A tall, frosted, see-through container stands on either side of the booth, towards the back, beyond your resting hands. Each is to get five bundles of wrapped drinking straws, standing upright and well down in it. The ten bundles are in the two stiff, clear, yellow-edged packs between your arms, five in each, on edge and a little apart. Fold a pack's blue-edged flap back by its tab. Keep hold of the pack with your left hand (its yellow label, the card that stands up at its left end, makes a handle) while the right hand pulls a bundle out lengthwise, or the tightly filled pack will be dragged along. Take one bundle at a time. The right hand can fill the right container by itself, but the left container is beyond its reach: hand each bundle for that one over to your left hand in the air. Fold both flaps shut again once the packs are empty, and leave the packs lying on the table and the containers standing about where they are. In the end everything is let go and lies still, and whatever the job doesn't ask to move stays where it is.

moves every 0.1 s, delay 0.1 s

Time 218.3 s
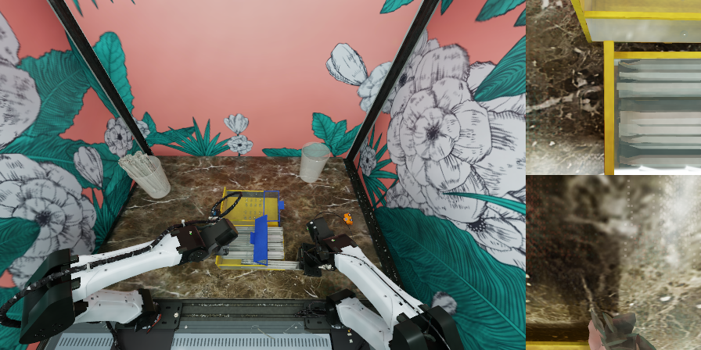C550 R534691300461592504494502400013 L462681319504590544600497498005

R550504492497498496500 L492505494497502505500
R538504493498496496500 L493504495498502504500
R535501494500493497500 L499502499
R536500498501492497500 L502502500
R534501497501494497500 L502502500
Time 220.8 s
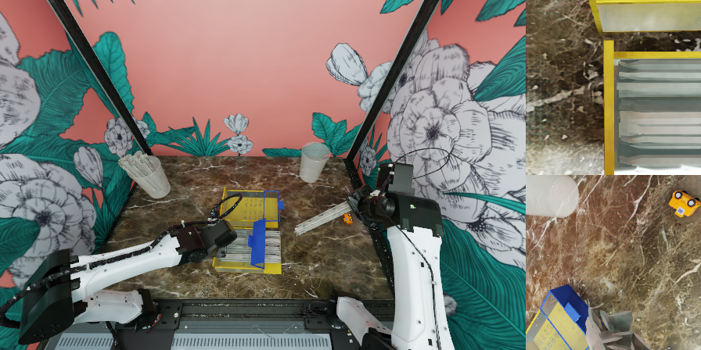C550 R571629331502581559553549430011 L459682318500591542600501496005

R507438569526487481500
R507453554522491485500
R506452557523491486500
R505450562524490485500
R503447568525489485500
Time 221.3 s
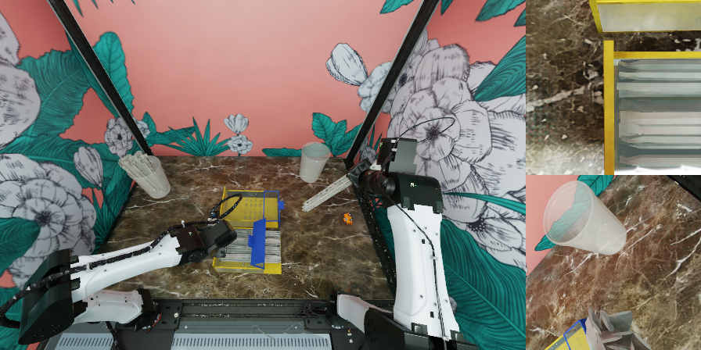C550 R572615348506569572569550447011 L459682318500591542600501496005

R502450568525490486500
R500454560523490488500
R500458547521492491500
R500457547521492491500
R499456549521492490500
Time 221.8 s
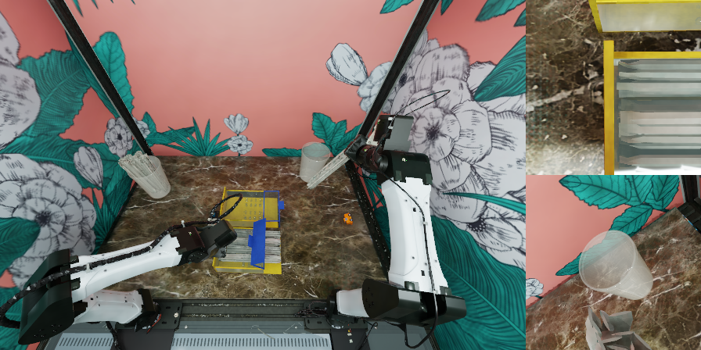C550 R573606367506557582580547462011 L459682318500591542600501496005

R498454555522491490500
R497460547520492492500
R497460545520492492500
R497457546521491491500
R497452551523491490500
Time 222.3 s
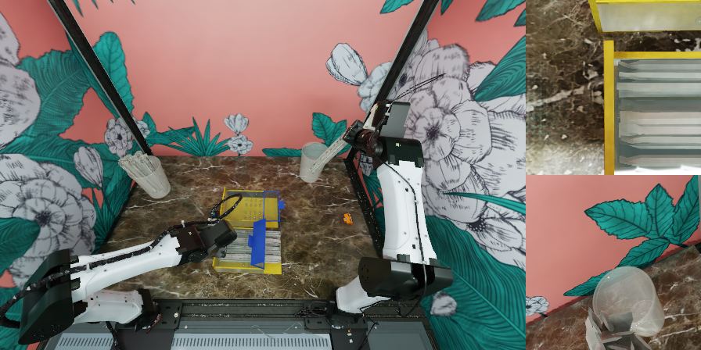C550 R574599381504548588586543473011 L459682318500591542600501496005

R497458544521492491500
R498465540520493490500
R498468536519493489500
R498467536519494489500
R498468533519494490500
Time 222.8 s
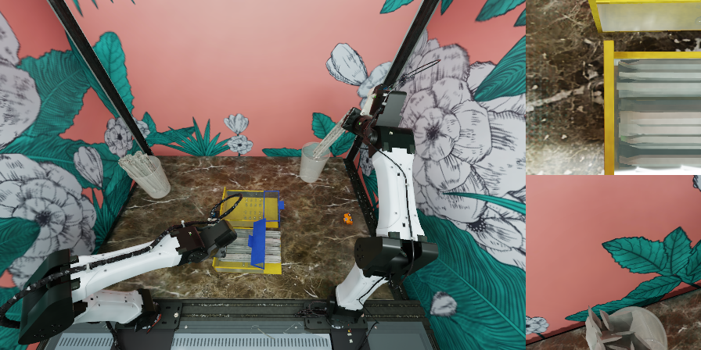C550 R575594395502537593592536484011 L459682318500591542600501496005

R498470527517495492500
R498473523517496491500
R498473521517496490500
R498475520518497490500
R499481521516497490500
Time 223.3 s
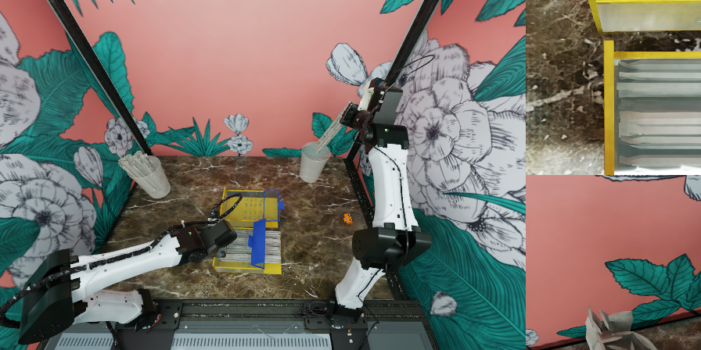C550 R575591400501530595595528490011 L459682318500591542600501496005

R500486521515497490500
R501484519515498490500
R501484517514498492500
R500484515513499494500
R500483512512499496500
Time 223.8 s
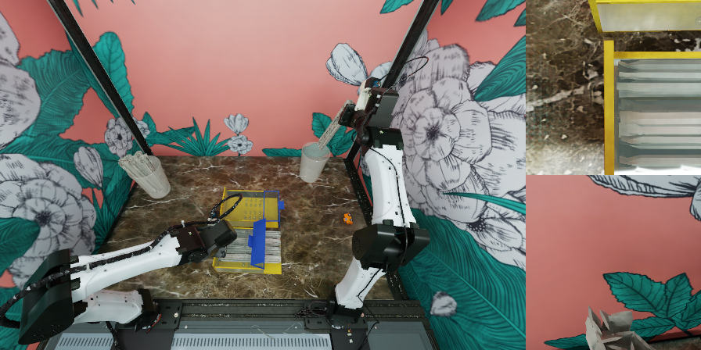C550 R575592403501525597598521493011 L459682318500591542600501496005

R500484511511499497500
R499486511510499498500
R499486510510499498500
R500487510509500498500
R500487508508500498500
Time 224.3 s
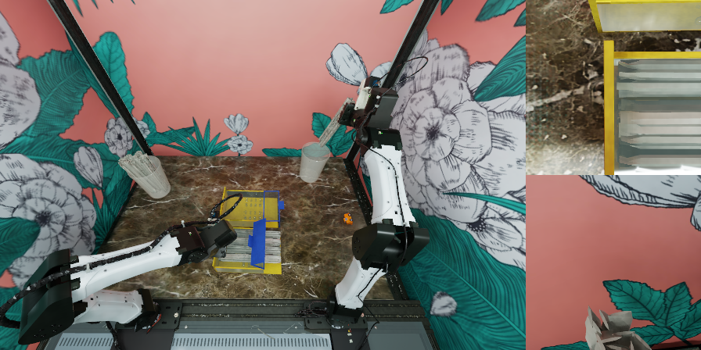C550 R575591405501522598598519495011 L459682318500591542600501496005

R500487506507500499500
R500487503506500499500
R500489501505500500500
R500493500
R500497499
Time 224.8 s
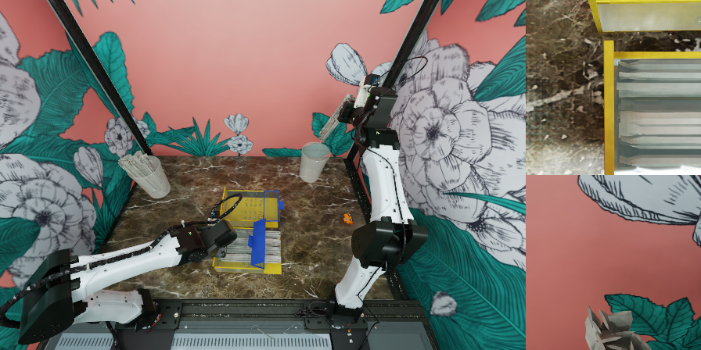C550 R575588407501516599598518496011 L459682318500591542600501496005

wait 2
R500499498
R500499498
R500499498
R500499498
R500499498
R500499498
R500499498
R500499498
R499507504496499499504
R498516509493499498500
